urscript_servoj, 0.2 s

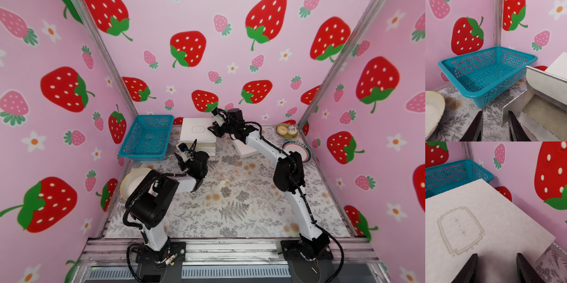R joints 30 142 131 -16 -20 -11, 565 87 188, 55 72 -42, 79 -61 1, 45. L joints -29 104 45 42 -73 -17, 408 264 154, 70 71 -9, 71 -70 1, 29. Camera -51 89 798, 64 -1 -77, -1 -100 0
servoj([0.5310, 2.4723, 2.2830, -0.2768, -0.3489, -0.1896]) # right
rq_move(135) # right
servoj([-0.5134, 1.8188, 0.7884, 0.7324, -1.2822, -0.2929]) # left
rq_move(178) # left

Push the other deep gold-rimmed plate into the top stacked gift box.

servoj([0.5318, 2.4735, 2.2770, -0.3038, -0.3364, -0.1926]) # right
rq_move(132) # right
servoj([-0.4507, 1.8137, 0.7527, 0.8249, -1.2357, -0.2131]) # left
